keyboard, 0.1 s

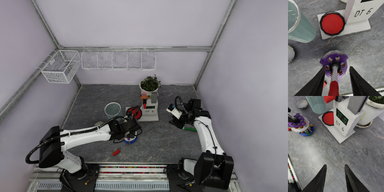R 184 715 402, -53 76 38, 58 -1 82, 43. L -92 759 351, 11 86 50, 98 -1 -18, 55. Camera 886, 0 77 64, 100 0 0

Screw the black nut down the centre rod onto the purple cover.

R> x1 L> f4 x1
